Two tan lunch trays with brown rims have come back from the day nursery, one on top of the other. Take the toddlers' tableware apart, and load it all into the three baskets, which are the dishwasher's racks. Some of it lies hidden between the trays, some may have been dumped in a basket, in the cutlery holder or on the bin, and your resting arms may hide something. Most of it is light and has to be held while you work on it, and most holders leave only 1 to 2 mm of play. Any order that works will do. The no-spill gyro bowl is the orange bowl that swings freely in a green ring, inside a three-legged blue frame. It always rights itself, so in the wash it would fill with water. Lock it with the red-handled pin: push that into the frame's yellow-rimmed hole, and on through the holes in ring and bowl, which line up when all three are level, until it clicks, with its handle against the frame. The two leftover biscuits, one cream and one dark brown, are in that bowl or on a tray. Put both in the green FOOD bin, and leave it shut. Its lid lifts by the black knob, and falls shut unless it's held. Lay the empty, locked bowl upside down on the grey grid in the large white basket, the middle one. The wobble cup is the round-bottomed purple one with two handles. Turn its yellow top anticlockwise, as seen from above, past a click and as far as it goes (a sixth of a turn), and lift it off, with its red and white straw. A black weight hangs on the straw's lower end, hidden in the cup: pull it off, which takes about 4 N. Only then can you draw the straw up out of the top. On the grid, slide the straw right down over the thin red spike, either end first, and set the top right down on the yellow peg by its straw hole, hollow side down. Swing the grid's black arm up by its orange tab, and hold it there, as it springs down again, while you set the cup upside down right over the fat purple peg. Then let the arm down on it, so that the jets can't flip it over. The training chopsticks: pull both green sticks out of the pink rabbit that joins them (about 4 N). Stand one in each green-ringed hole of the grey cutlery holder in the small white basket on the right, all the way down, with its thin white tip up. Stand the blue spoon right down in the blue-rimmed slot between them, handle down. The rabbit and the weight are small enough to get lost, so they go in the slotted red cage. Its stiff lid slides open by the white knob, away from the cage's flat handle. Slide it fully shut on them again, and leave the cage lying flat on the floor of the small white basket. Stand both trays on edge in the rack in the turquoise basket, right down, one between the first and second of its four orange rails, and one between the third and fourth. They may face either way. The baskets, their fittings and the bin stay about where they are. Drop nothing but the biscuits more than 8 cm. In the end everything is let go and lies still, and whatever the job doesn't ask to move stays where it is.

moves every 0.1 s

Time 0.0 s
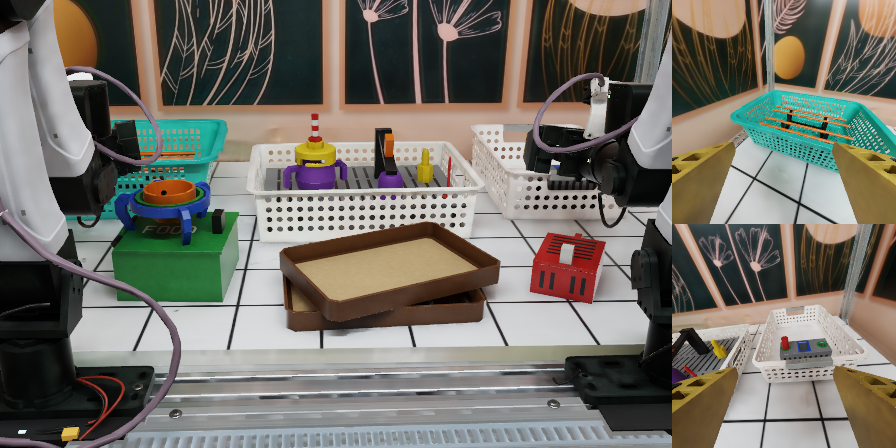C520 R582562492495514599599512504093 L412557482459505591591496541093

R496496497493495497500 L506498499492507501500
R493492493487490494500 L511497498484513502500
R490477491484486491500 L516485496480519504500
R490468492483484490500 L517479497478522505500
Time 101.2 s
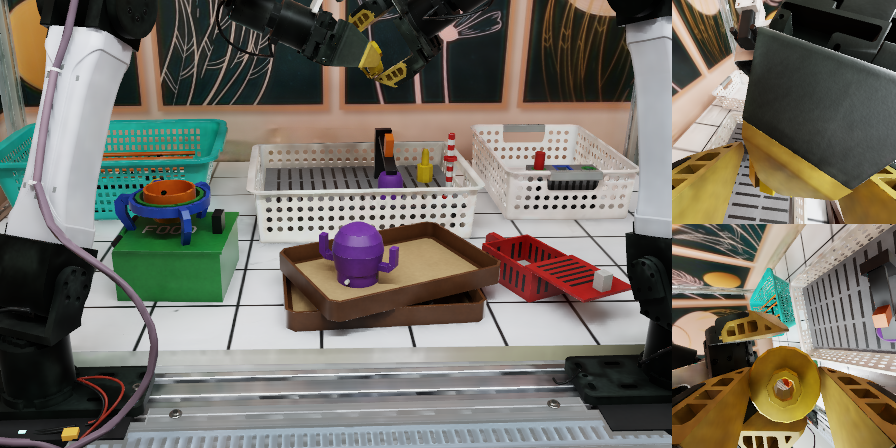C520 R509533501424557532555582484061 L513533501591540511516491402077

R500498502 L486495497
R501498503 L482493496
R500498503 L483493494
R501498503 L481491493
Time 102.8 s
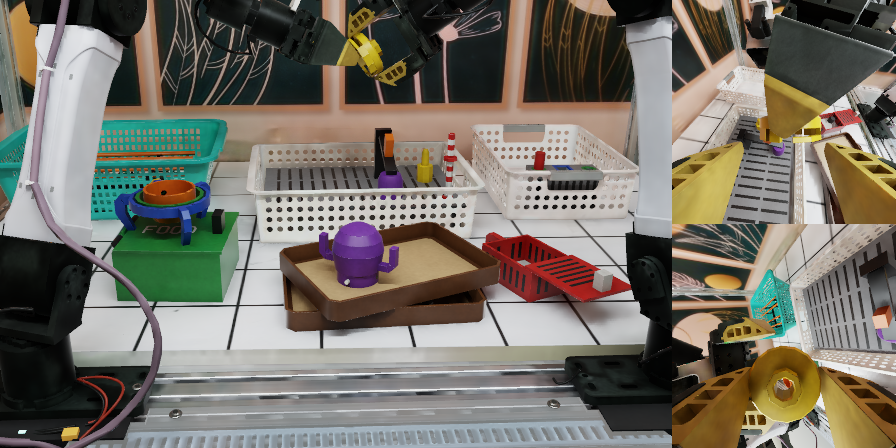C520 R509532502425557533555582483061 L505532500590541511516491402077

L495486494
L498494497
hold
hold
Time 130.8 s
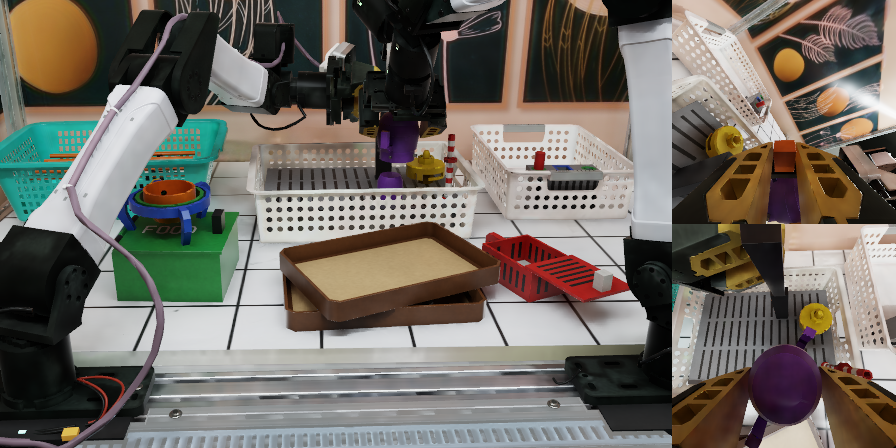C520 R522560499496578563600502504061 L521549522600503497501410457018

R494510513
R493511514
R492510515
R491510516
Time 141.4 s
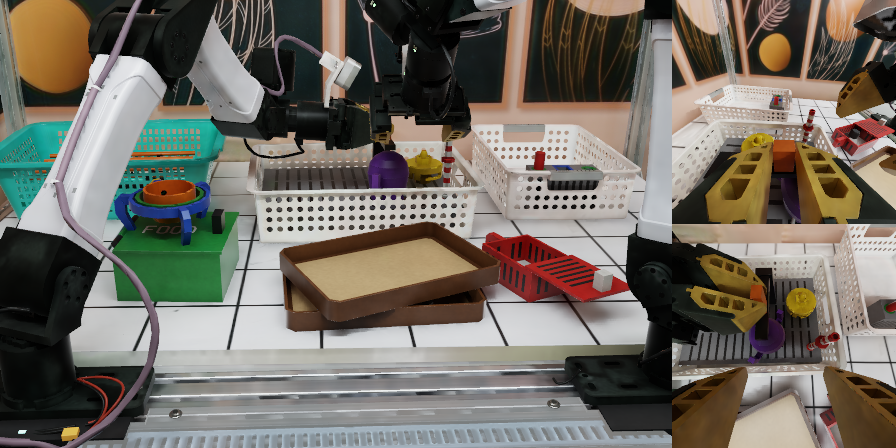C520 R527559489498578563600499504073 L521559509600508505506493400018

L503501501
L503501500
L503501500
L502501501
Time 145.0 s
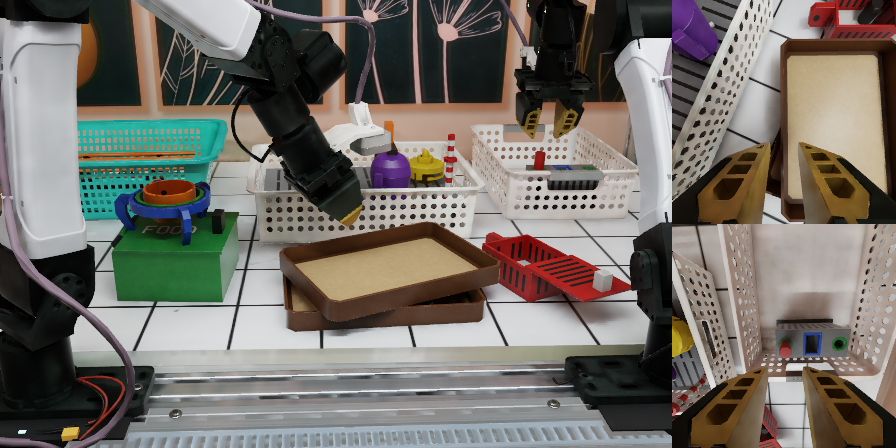C520 R579565517499599517600500502032 L503577462545586522542501409024

hold
hold
L500499502
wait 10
R499509503
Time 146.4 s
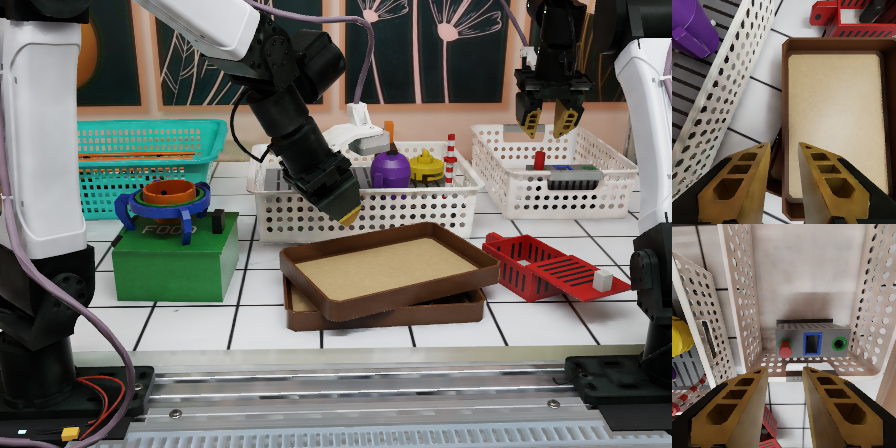C520 R580566517499599517600500502032 L503577462545587522543501410024

R498516505
R498518507
R498518509
R498517509
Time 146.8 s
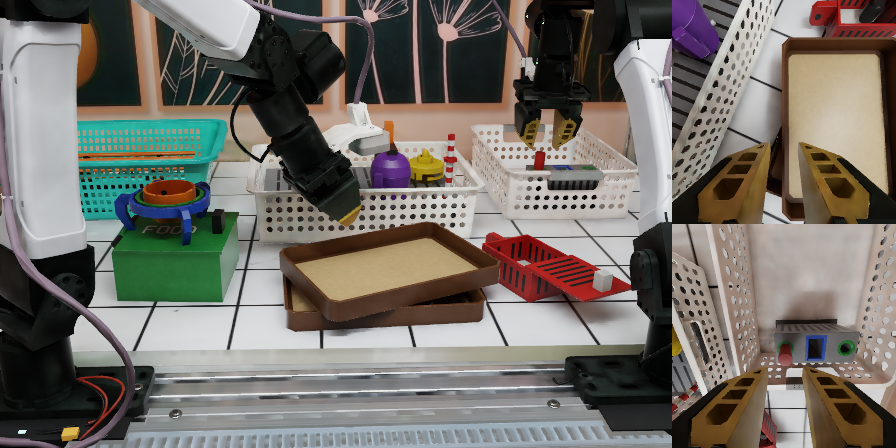C520 R579570517499599515600500502032 L503577462545587522543501410024

R498515508
R498512507
R498511507
R498511506
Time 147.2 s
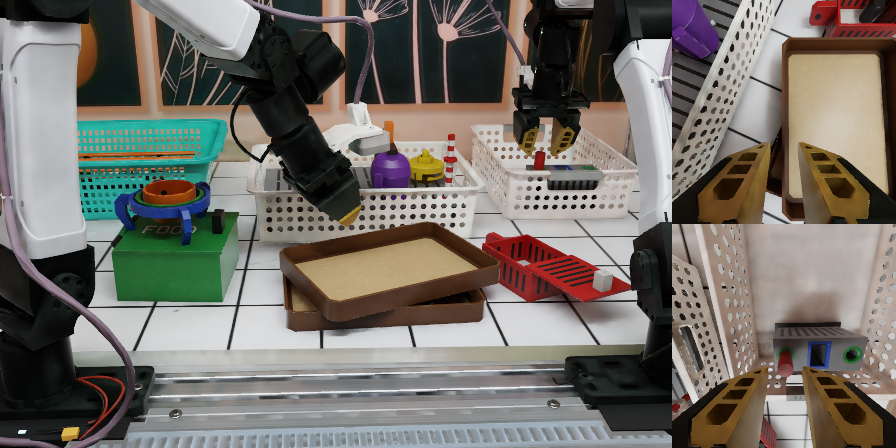C520 R579573518499599516600500502032 L503577462545587522543501410024

R498512506
R498513506
R498510505
R498508505
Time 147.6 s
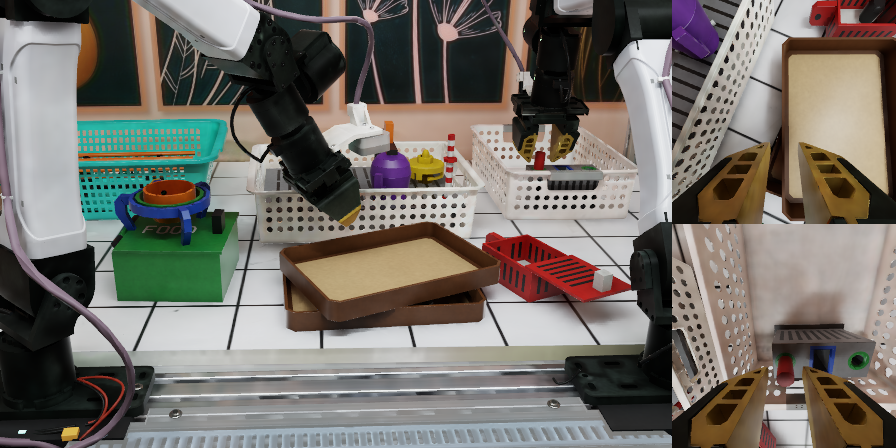C520 R579575518499599516600500502032 L503577462545587522543501410024

R498505504
R498504504
R498504503
R498504503
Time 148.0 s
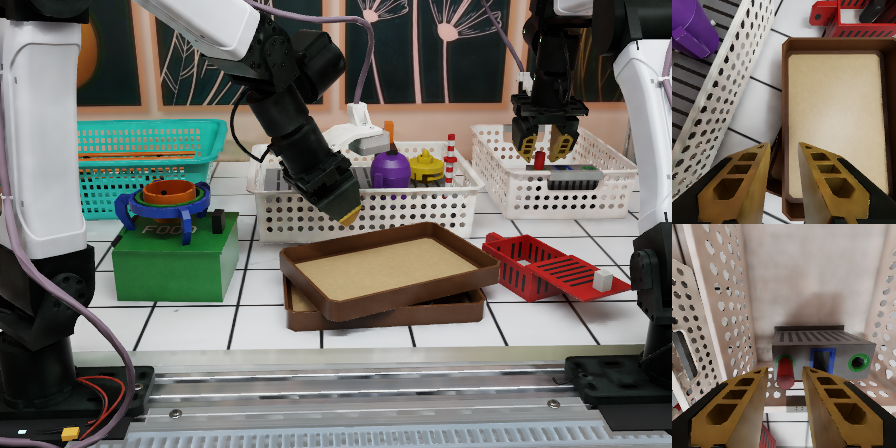C520 R579575519499599517600500502032 L503577462545587522543501410024

R498504503
R498504502
R498502501
hold
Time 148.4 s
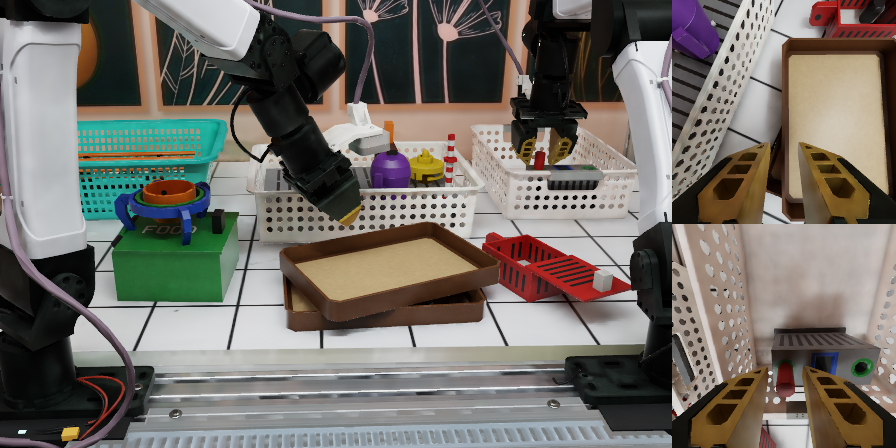C520 R579577519499599517600500502032 L503577462545586522543501410024

hold
hold
hold
R500499500500500500474
R500499500500500500474
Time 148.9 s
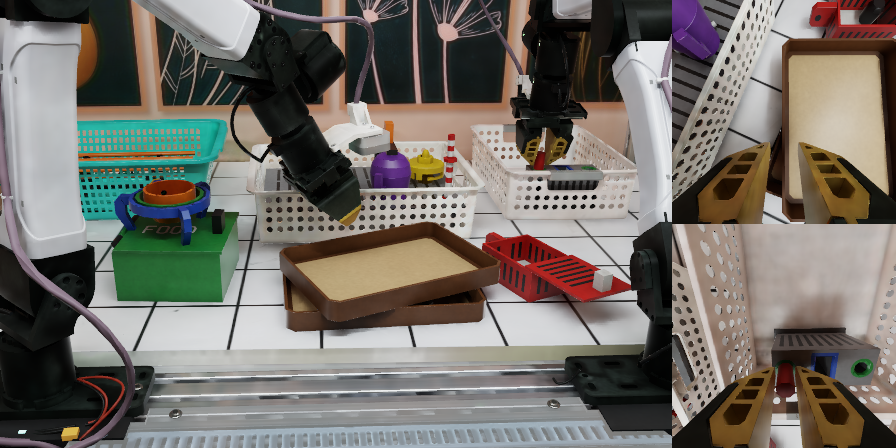C520 R579577519499599517600500502016 L503577462545586522543501410024

R500499500500500500488
R500499500500500500493
R500491498499500500493
R500482497499500500493
R500473497
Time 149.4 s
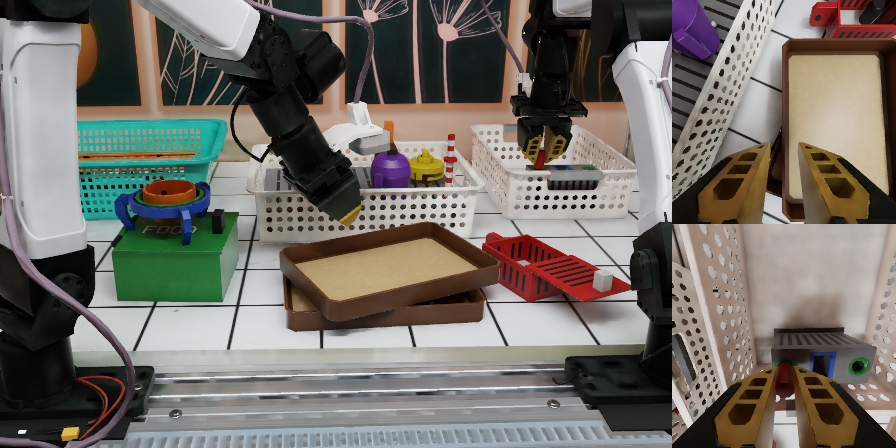C520 R580575520500599517600500501014 L503577462545586522543501410024

R500467498
R500467496
R500469494
R496469494498499501490
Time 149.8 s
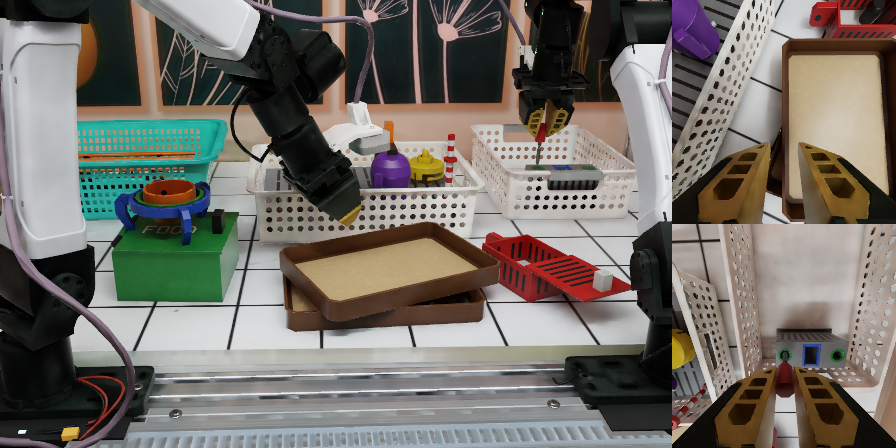C520 R579565522499598520600500501014 L503577462545586522543501410024

R493468493499497502490
R472461492506489508490
R451455491513480514490
R433445490520472518490
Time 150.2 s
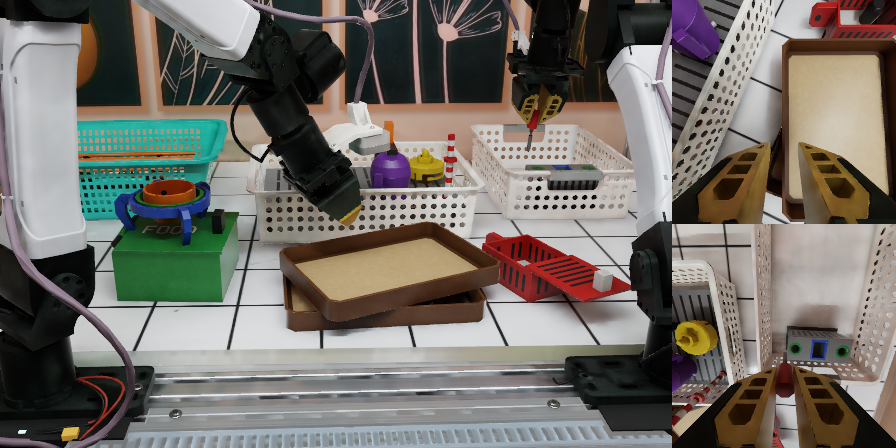C520 R573560520492598520599507509014 L503577462545586522543501410024

R424425495530468521490
R425414499537467522490
R429416500539468521490
R442431500533472517490
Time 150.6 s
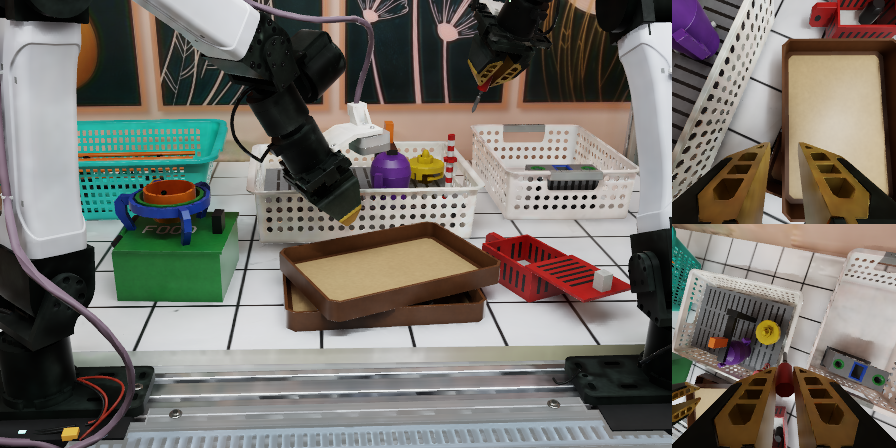C520 R553543517466586538590518539014 L503577462545586522543501410024

R452443501528477514490
R469457502521484510490
R481466500515489507490
R489468500513493505490
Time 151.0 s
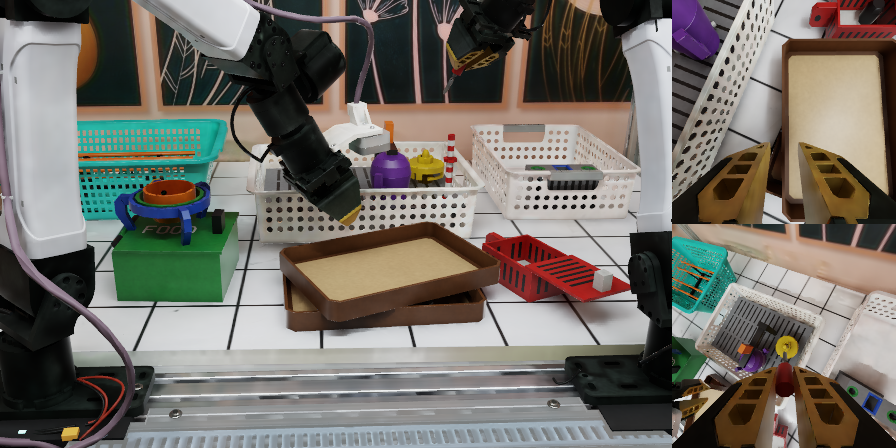C520 R545538517455578543583519552014 L503577462545586522543501410024

R491468499512494504490
R492469498511495503490
R493470497510495503490
R494473497509496503490
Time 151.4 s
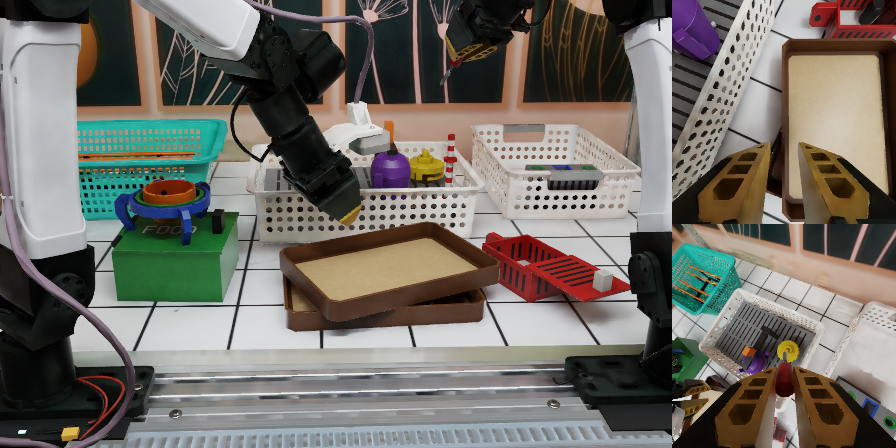C520 R544534517452575546581518556014 L503577462545586522543501410024

R495481498506497502490
R497491500503499501490
hold
R500503501
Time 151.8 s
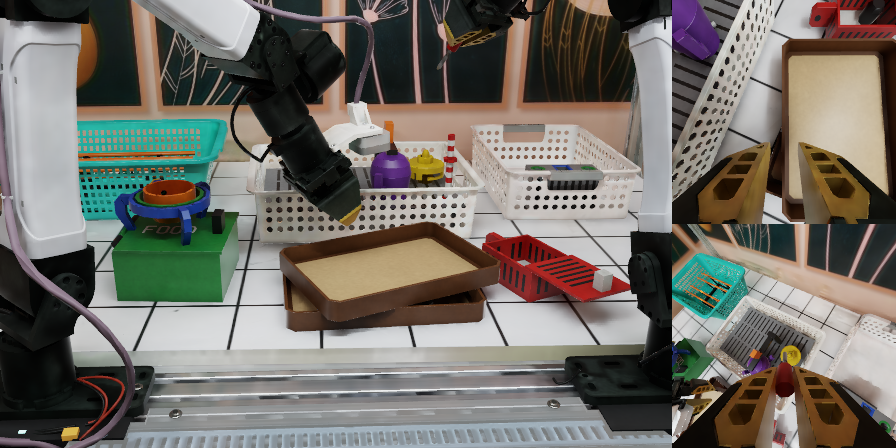C520 R543530517450572548580516558014 L503577462545586522543501410024

R501503502
R500503501
R500503501
R501503501
R501503501
R501503501
R501503501
R501503501
R501503501
R501503501
R501503501
R501502501
R501502501
R501503501
R501502501 L505508503
R501502501 L509515506
R501502501 L511518507
R501502501 L511524506
R500502501 L510525505
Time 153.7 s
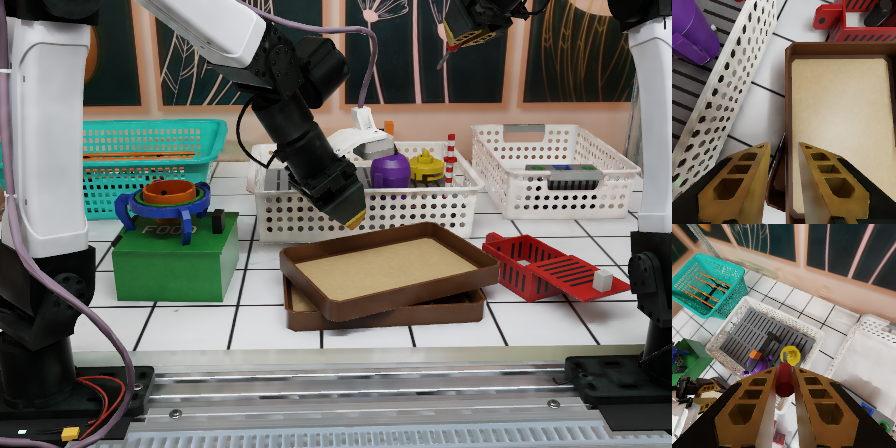C520 R543530517450572548580516558014 L505580464546586523543501410024

L509522504
L508518503
L507517501
L507518500
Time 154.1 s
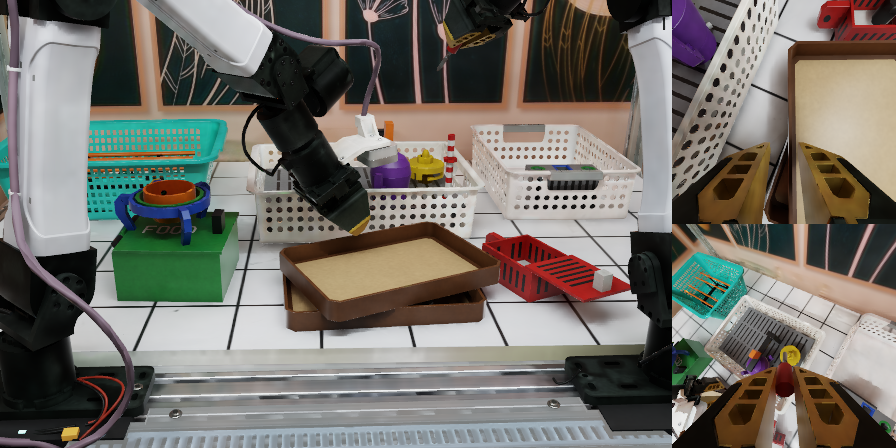C520 R543530517451572548580516558014 L506582466547585524543502410024

L507520499
L507522499497500502500
L506521498497499502500
L505518498497499502500
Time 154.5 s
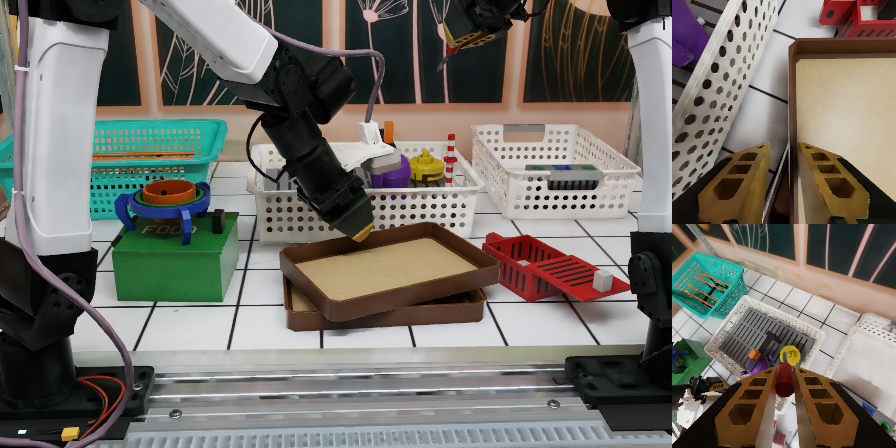C520 R543530517451573548580516558014 L507584466547585524542502409024

L504514497
L504513497
L503513496498499502500
L503514496497499502500
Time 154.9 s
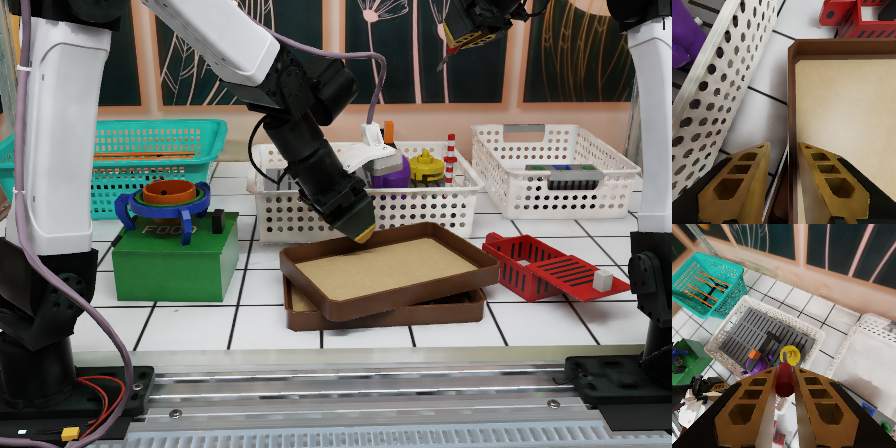C520 R543530517451573548580516558014 L508585467547585524543502410024

L502512497498499502500
L500508499
L499503500
hold
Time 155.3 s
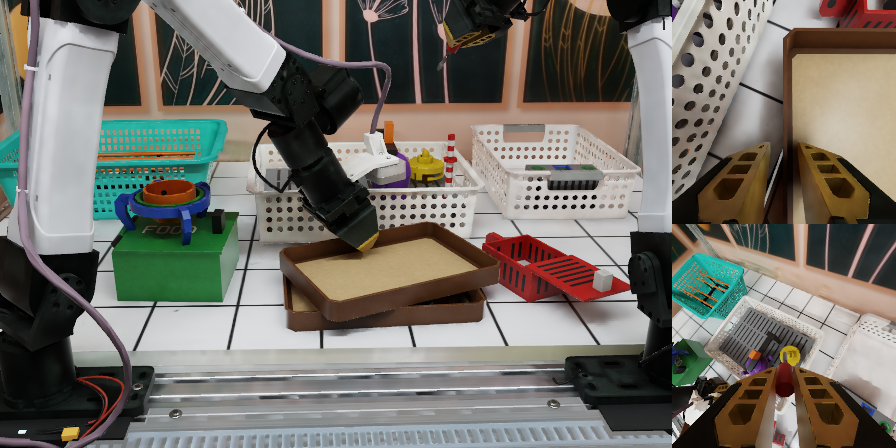C520 R543530517451572548580516558014 L509588465546586522543500410024

L498501501
L498501500
L498501500
hold
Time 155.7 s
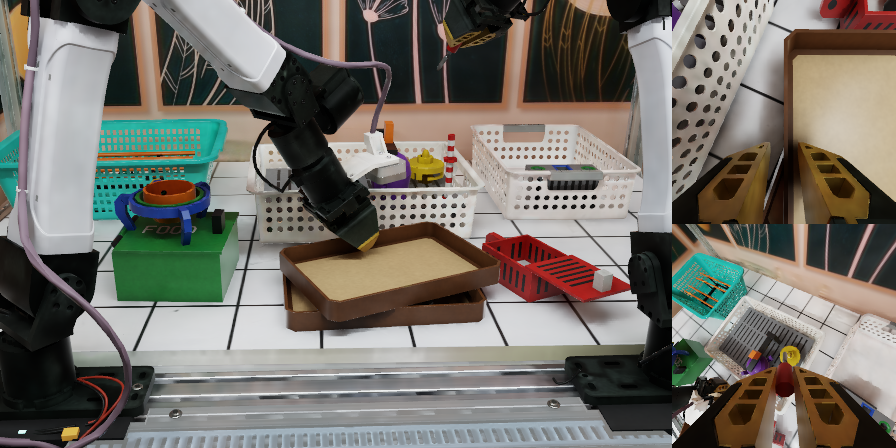C520 R543530517451572548580516558014 L509588466546586522543500410024

hold
hold
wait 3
L499501499499501500476
L499501499499501500476
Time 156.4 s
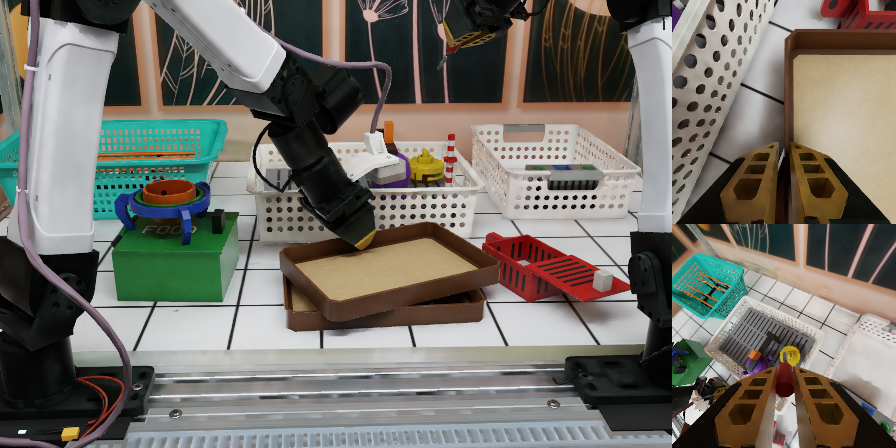C520 R543530517451572548580516558014 L509588466546586522543500410005

L499501499500501500493
L498501500
L498501500
L498501500
L498489498499500501497
L497476497
L496462498
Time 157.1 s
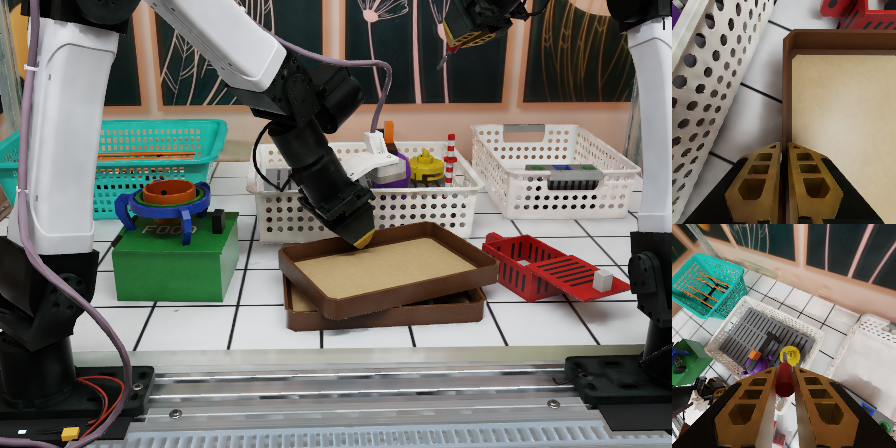C520 R543530517451572548580516558014 L508587465545587521543500410004

L495449500
L485434514502499498497
L474425527504498495497
L459427539505495493497
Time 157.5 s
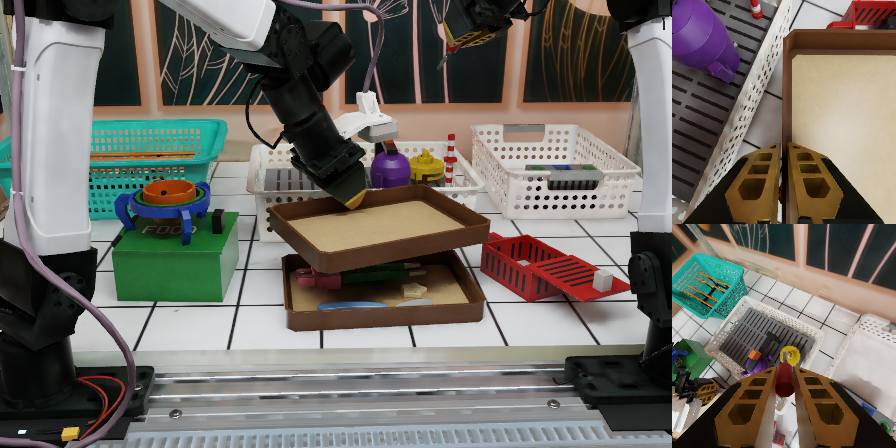C520 R543530517451572548580516558014 L504573472544586525546502411004

L452432541504494492497
L452440539503494492497
L454442538503494492497
L454446539504494491497
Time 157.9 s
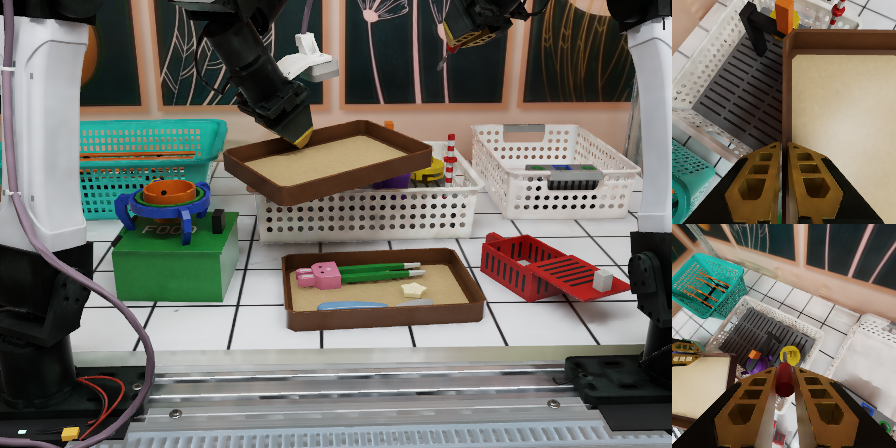C520 R543530517451572548580516558014 L486557490544582536557505418004

L454451540505494492497
L453460541506496493497
L453467542507499495497
L451470541510503497497
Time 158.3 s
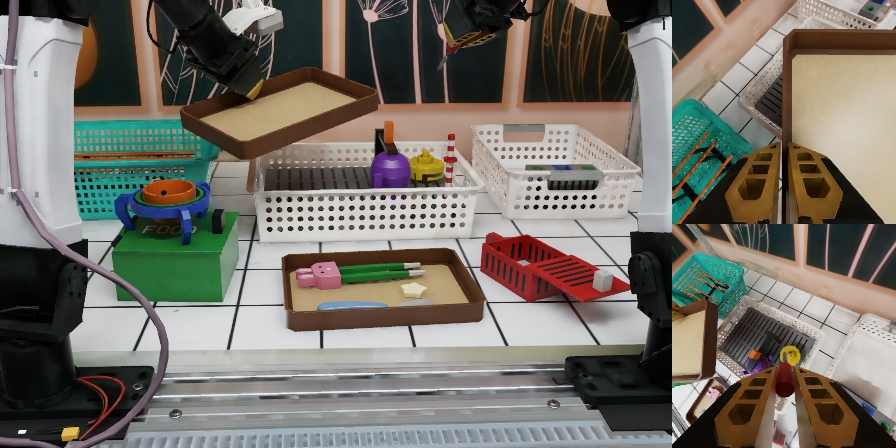C520 R543530517451572548580516558014 L467545506543576548565511425004

L450468541514506498497
L450465540518508499497
L450462541520510500497
L450461542524512502497
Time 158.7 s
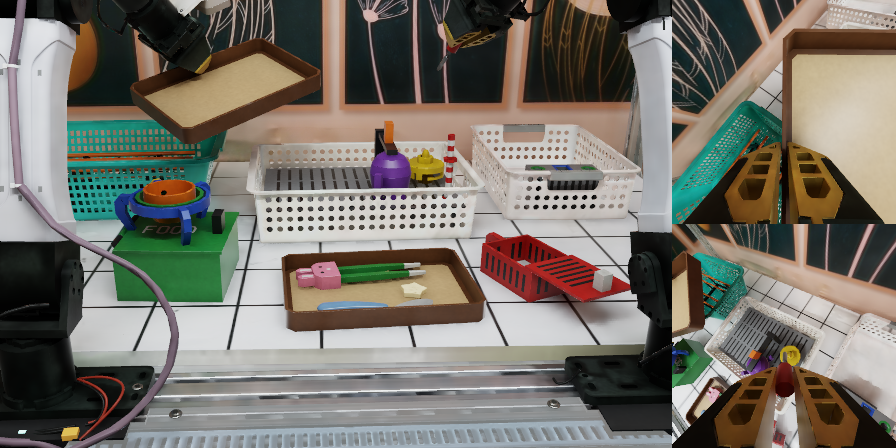C520 R543530517451572548580516558014 L447538521542569560564525427004

L450460544527513504497
L450461545532516509497
L450459549538519514497
L450459549543523523497
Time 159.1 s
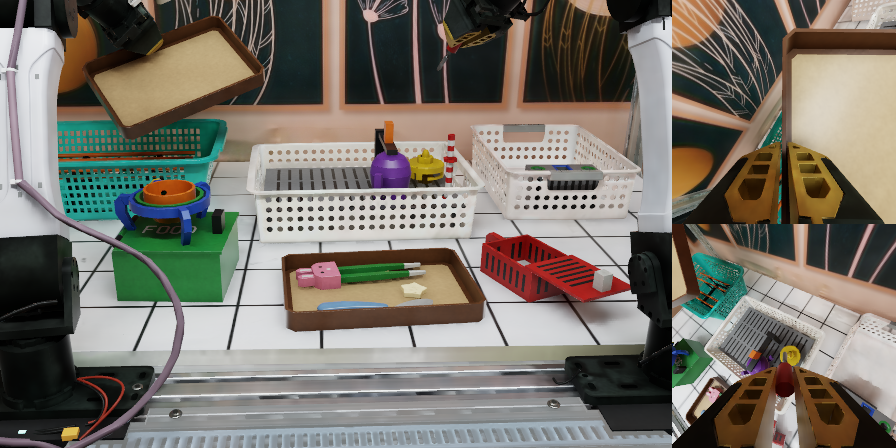C520 R543530517451572548580516558014 L428531535541556572552550431004

L451460547547525530497
L454464541547524535497
L457468536547523537497
L472486525537518529497
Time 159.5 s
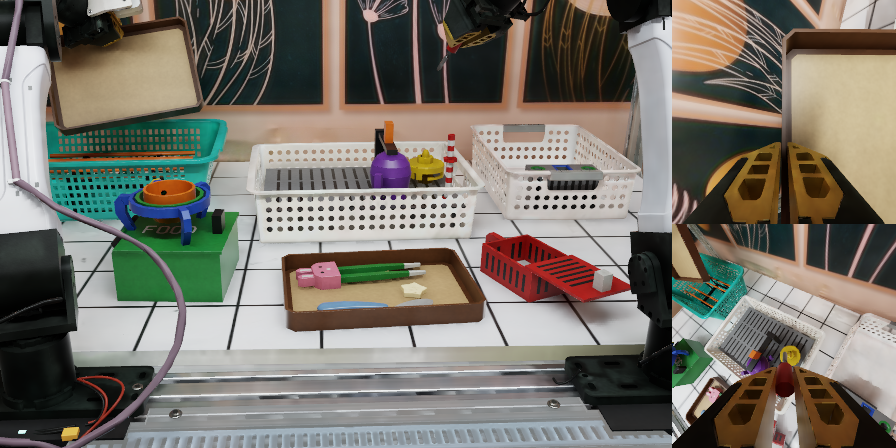C520 R543530517451572548580516558014 L410528548540540582519584449004

L485500516528514521497
L498513507518510512497
L504518503512508506497
L504500502511506503497
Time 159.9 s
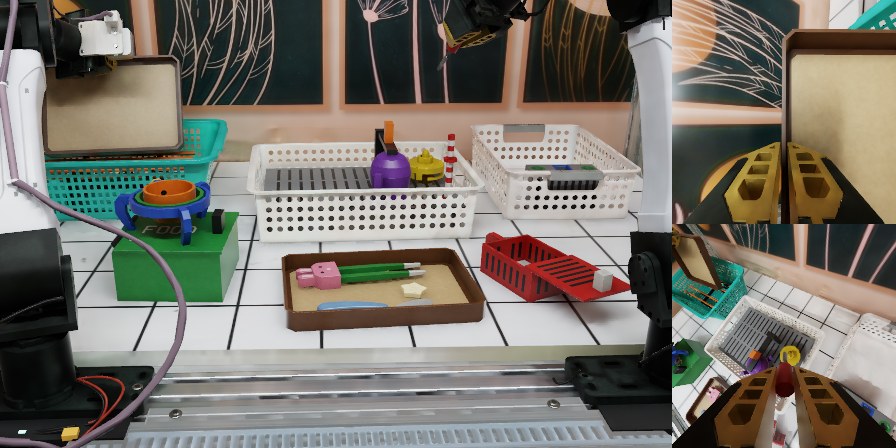C520 R543530517451572548580516558014 L408541550542538583506590456004

L504480502512505502497
L503472502512504502497
L503476500509504501497
L504478499508504501497
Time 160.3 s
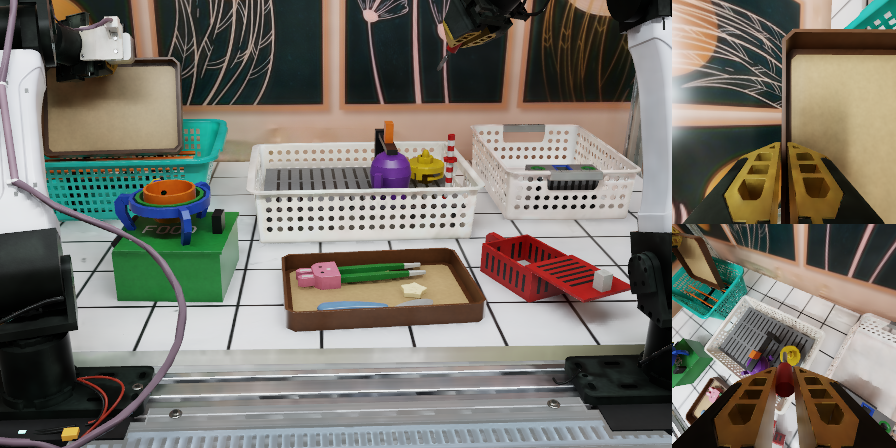C520 R543530517451572548580516558014 L407540551542535584504592460004

L504478498507504501497
L503479498506503500497
L502482498505502500497
L501484498504501500497
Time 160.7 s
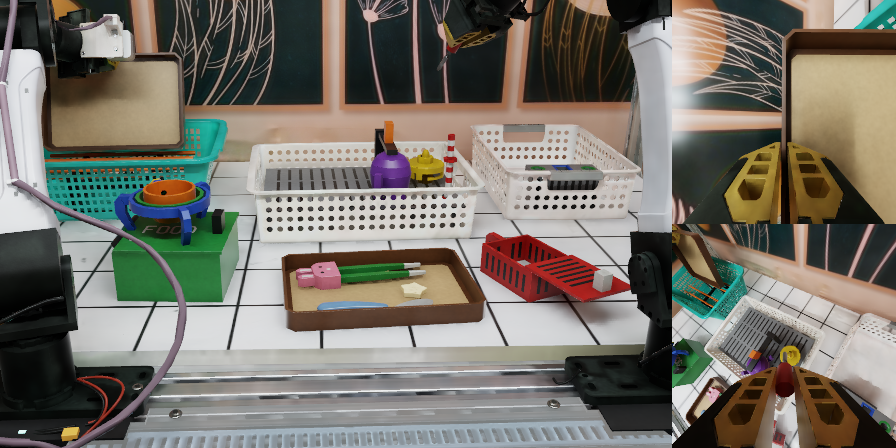C520 R543530517451572548580516558014 L409539552545532584503593463004

L500487498
L499489498
L498491498
L498494498
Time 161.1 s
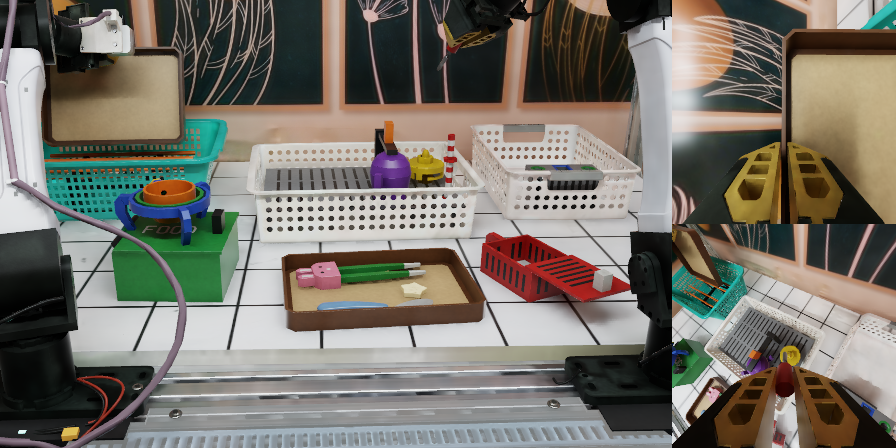C520 R543530517451572548580516558014 L409536551545530584502594466004

L498497499
hold
L500503500
L500503500
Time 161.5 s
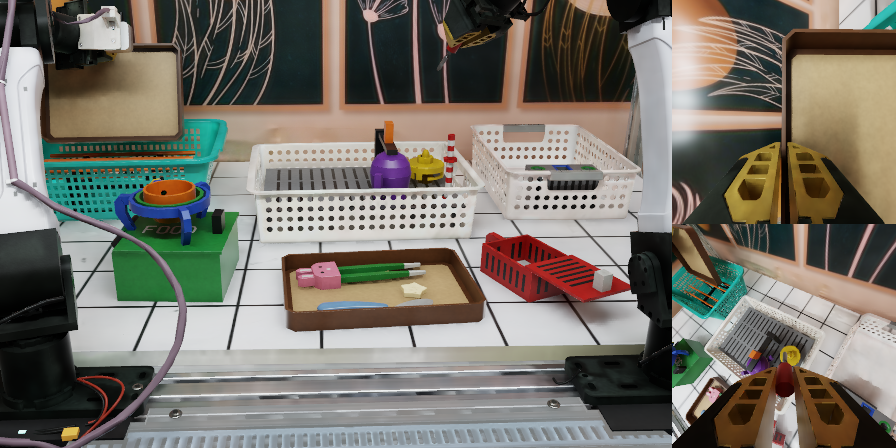C520 R543530517451572548580516558014 L408534551545529584502594466004

L500503500
L500503500
L500503500
L500503500
hold
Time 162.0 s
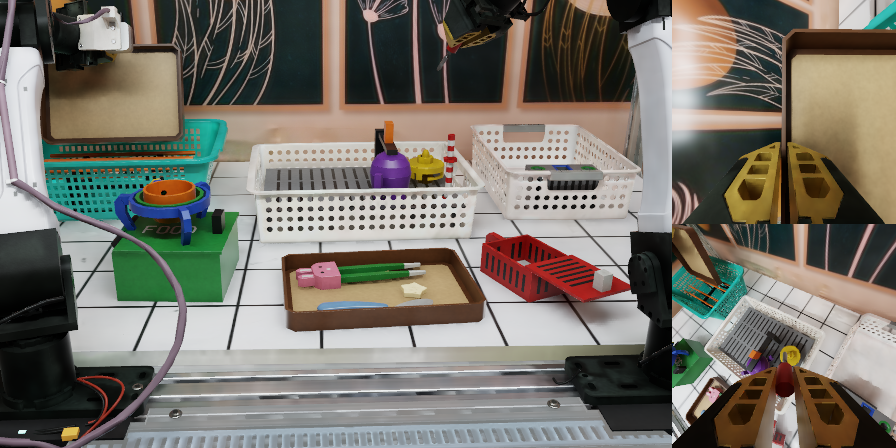C520 R543530517451572548580516558014 L408535551545529584503594466004

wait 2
L500508501
L500515501
L500518501
L500516502
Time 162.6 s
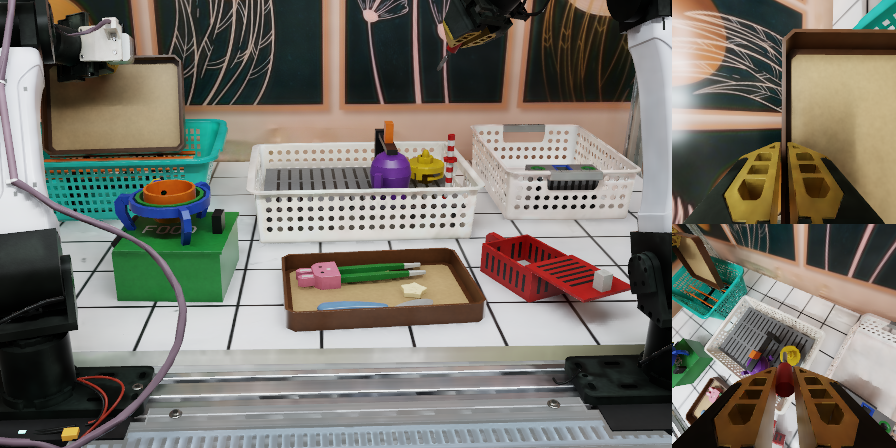C520 R543530517451572548580516558014 L409540550545531584504593464004

L499510502
L499508503
L500507502
L500507501
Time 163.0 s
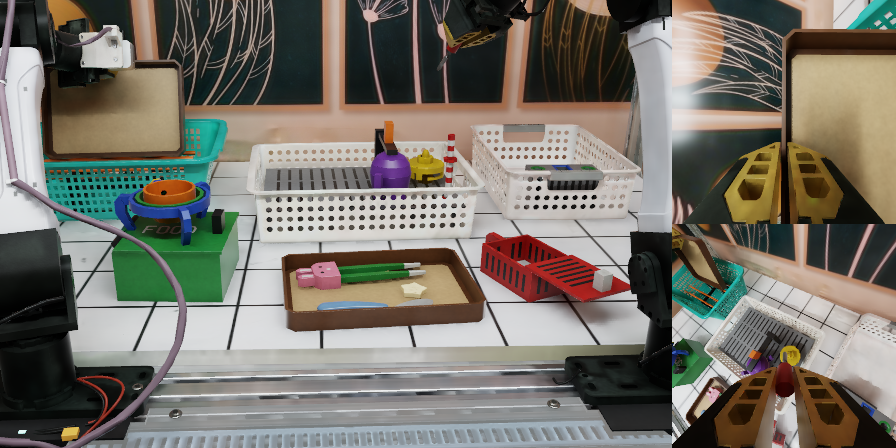C520 R543530517451572548580516558014 L408541551545529585503594466004

L501507503
L502508506
L502509508
L502510511
L501510511
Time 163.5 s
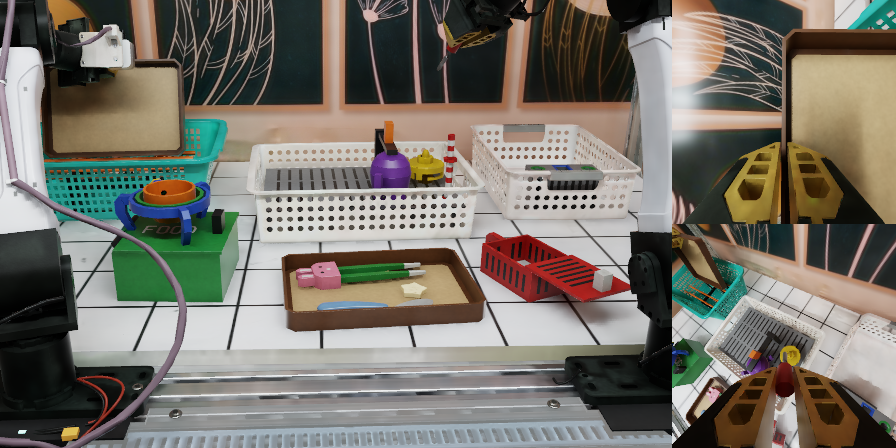C520 R543530517451572548580516558014 L408540551545528585503595468004

L501512511500500500497
L499519508501499500497
L498521506502499500497
L499522501505499500497
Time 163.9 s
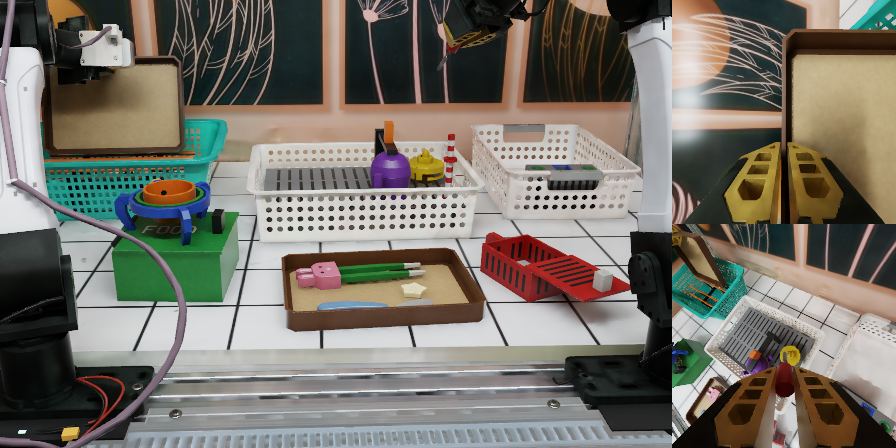C520 R543530517451572548580516558014 L408540552545525586502596471004

L500518496508500501497
L501511491511500501497
L501507487512500501497
L501508487512500501497
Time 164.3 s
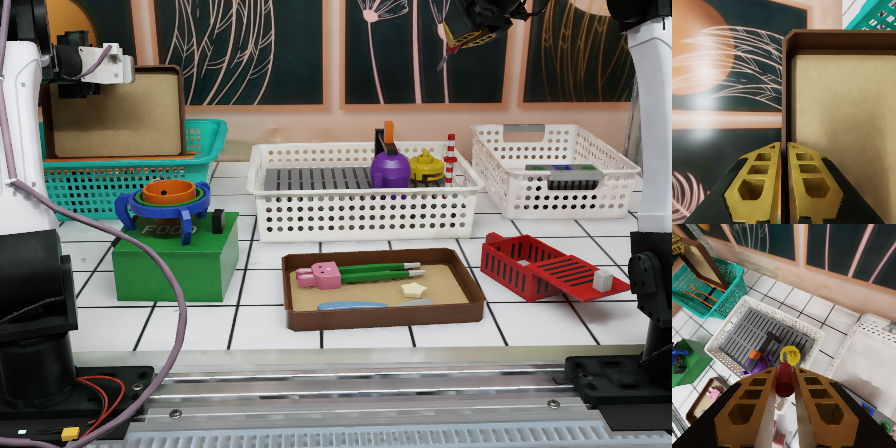C520 R543530517451572548580516558014 L409542548544516588501598482004

L501508488511500501497
L500508491509500501497
L500506494507500500497
L500505494506500500497
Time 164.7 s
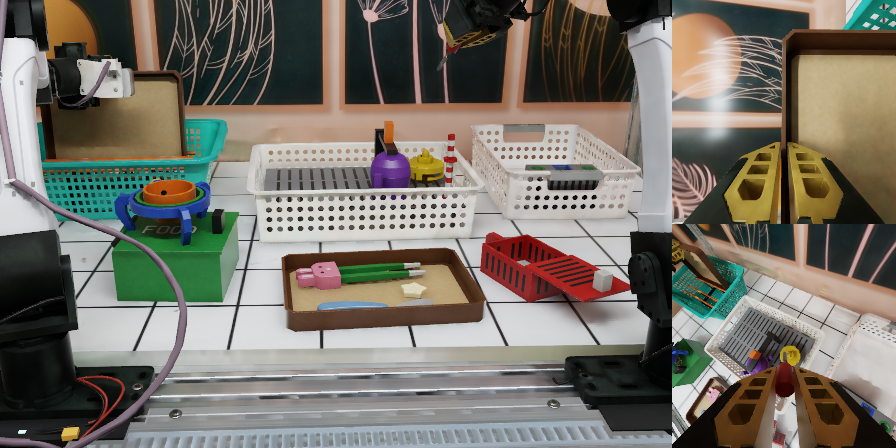C520 R543530517451572548580516558014 L409544544544508589501600491004

L500504494507500501497
L499503493507500501497
L499501493508500501497
L498499495506500500497
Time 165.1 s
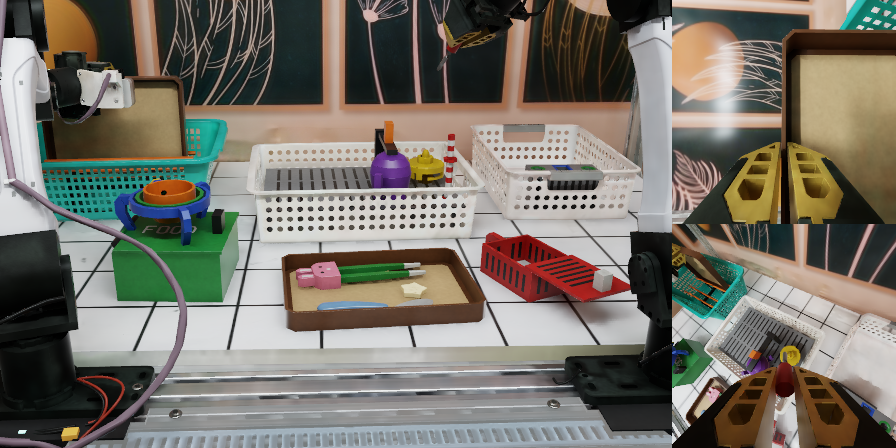C520 R543530517451572548580516558014 L410546542544503590500600496004

L498498498504500500497
L498498500
hold
hold
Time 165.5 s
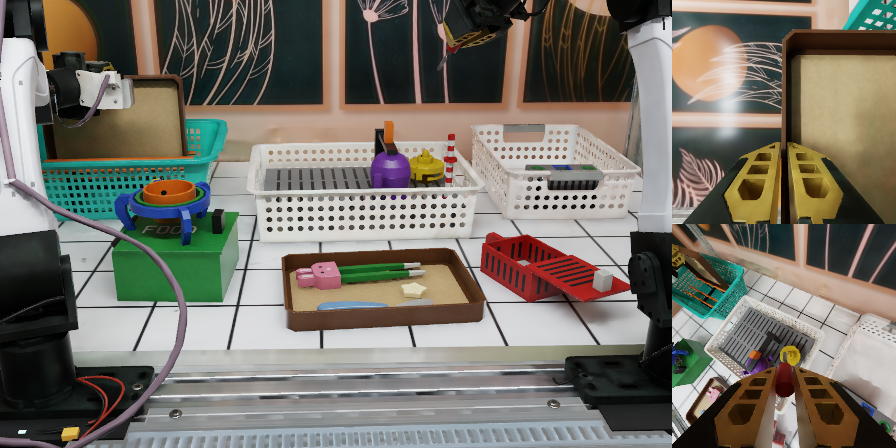C520 R543530517451572548580516558014 L410545541545502589501600498004

L498500501
L498501501
hold
hold
